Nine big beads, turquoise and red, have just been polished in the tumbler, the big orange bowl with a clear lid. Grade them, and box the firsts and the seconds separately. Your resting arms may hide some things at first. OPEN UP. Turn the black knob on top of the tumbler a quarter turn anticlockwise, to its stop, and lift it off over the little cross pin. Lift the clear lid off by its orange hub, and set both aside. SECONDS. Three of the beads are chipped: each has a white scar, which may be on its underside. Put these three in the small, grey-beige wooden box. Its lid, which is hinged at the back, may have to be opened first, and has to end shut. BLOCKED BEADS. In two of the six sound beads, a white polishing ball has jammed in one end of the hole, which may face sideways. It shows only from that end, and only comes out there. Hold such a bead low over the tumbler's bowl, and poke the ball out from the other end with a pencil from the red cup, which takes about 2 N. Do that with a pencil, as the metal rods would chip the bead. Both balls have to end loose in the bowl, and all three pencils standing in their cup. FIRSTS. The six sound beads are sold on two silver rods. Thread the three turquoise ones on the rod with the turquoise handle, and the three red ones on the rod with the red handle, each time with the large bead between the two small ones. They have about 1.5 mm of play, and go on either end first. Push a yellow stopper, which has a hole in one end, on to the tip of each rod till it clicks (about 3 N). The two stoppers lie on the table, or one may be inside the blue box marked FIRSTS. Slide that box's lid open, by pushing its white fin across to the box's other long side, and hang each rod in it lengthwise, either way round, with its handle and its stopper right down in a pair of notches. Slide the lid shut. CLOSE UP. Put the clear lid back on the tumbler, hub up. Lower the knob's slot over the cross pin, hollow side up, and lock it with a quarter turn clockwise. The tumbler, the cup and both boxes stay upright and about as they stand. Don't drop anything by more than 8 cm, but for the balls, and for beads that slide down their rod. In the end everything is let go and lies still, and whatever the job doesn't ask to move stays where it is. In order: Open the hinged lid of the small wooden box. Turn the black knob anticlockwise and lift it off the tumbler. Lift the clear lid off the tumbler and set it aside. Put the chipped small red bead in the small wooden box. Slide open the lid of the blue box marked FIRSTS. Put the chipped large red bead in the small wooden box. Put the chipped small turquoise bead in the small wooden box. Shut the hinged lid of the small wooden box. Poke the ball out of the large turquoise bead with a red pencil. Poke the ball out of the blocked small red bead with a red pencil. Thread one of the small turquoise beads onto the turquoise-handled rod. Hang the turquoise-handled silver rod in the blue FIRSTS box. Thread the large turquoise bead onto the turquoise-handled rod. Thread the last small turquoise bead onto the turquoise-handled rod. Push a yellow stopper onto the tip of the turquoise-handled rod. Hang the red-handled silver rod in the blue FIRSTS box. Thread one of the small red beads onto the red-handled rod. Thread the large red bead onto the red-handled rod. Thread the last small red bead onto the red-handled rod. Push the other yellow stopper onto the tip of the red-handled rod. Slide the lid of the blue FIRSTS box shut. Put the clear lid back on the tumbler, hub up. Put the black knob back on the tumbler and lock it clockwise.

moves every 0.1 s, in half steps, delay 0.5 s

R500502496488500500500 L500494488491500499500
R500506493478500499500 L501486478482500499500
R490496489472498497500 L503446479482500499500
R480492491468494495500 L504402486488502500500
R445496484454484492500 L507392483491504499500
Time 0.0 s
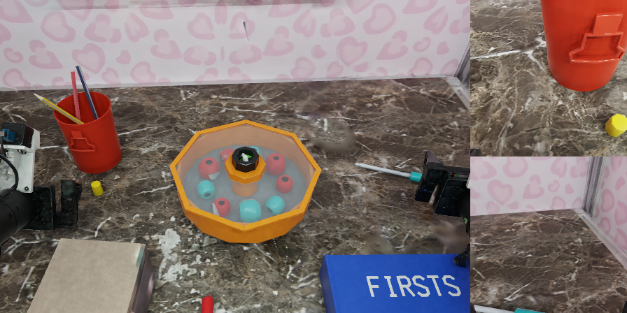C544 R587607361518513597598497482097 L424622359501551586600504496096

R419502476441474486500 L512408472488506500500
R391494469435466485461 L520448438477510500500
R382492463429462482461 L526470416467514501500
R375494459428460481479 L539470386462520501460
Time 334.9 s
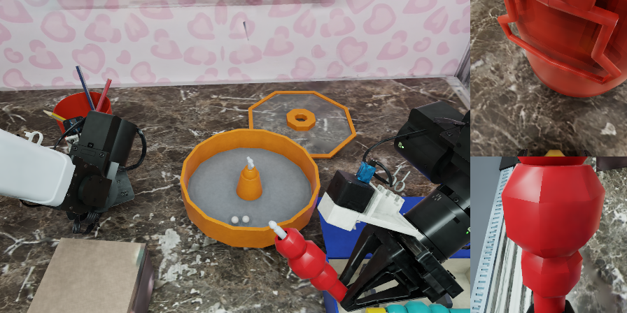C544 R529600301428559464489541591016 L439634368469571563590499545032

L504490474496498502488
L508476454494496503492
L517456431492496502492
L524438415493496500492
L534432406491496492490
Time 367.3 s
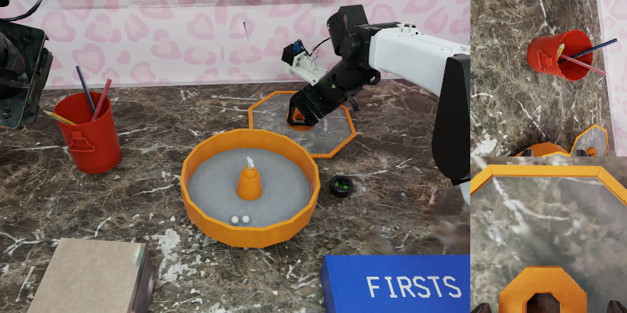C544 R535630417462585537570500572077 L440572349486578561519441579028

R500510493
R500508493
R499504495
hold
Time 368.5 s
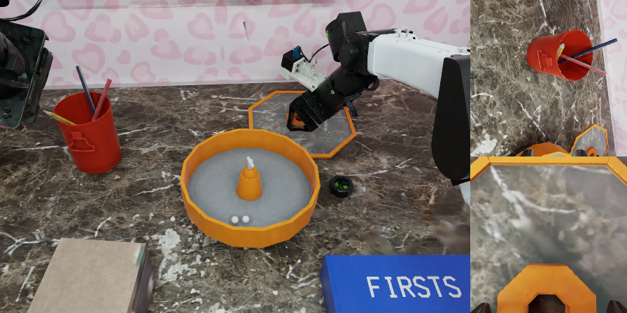C544 R535633416462585536570500572077 L440572349486578561519441579028

R504500493497500498470
R505480487494500499483
R506458482492500498489
R508430482492498498489
R511404485497498498489
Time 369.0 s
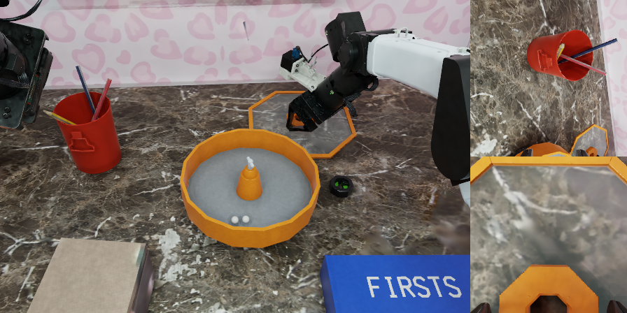C544 R535633416462585536569500572071 L440572349486578561519441579028

R524382486504496500490
R539372486511494502490
R547366474512492503490
R549346475516492505490
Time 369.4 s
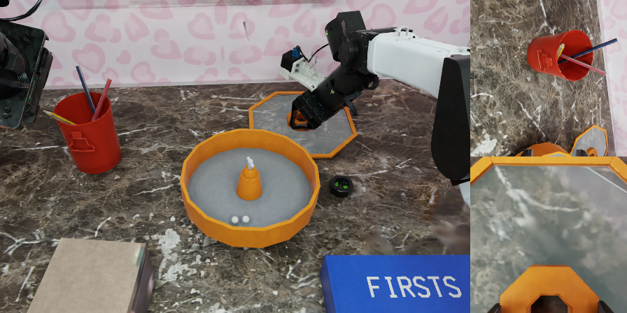C544 R535632415463586534569502572058 L440572349486578561519441579028

R533346468519492507490
R508358458521490508490
R483384442517488507490
R461400433516486509490
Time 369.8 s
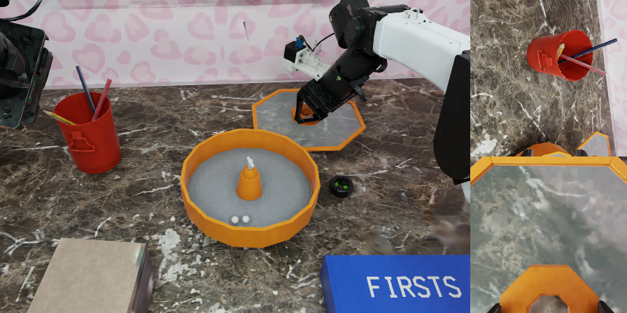C544 R537625411464589528569505573058 L440572349486578561519441579028

R453410442516486509490
R445416444517486510490
R443418448519488511490
R444422442517490510490
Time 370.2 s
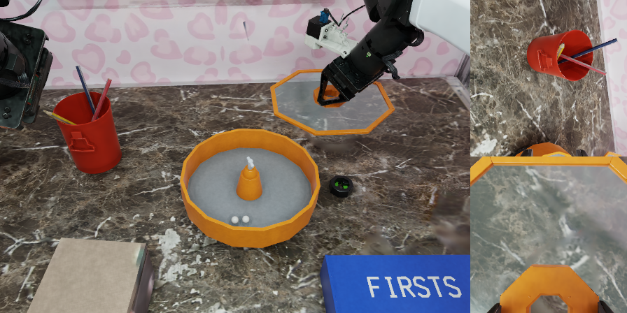C544 R545610405465588531569502572058 L440572349486578561519441579028

R457426463517494510490
R453430466517494510490
R451436464517496510490
R446442450516494509490
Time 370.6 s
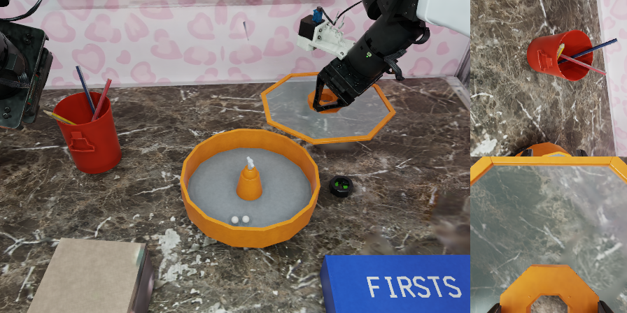C544 R539604393463589528564503576058 L440572349486578561519441579028

R454442464517496507490
R452440467518494508490
R451444469518496508490
R444452458517494507490
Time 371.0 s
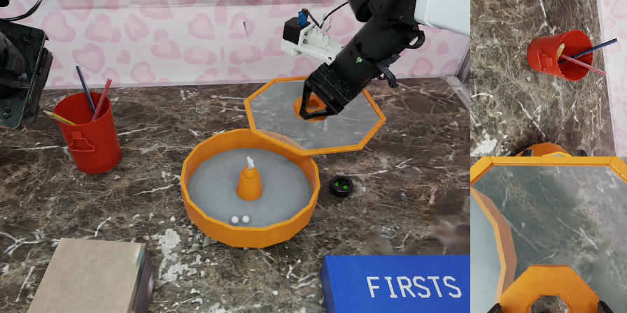C544 R531601383461588526561503579058 L440572349486578561519441579028

R453452470516496509490
R449450468516494509490
R448452470516494509490
R450454466516494509490
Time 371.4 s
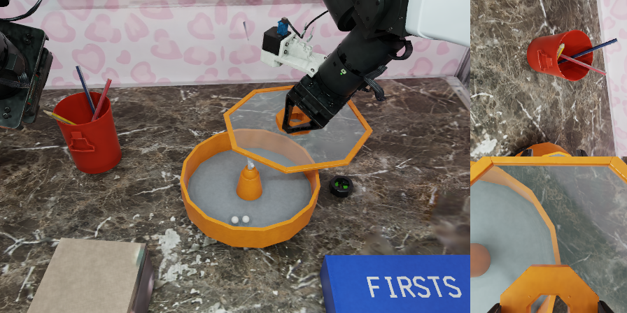C544 R523600374459588524557504582058 L440572349486578561519441579028

R449454468516494512490
R453454477518494513490
R472452497518498513490
R482462508521502515490
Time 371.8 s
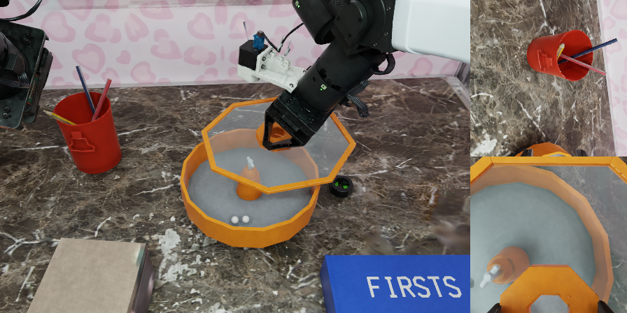C544 R515600365459588522553504585058 L440572349486578561519441579028

R488470512525502517490
R491468511523502516490
R488464516523502516490
R487468518520502517490
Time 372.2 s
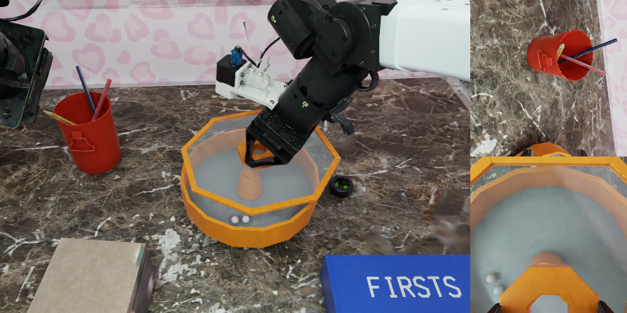C544 R508600357457588520549504587058 L440572349486578561519441579028

R488474516520502514490
R491472516518502513490
R492476514513500510490
R492482514510500506490
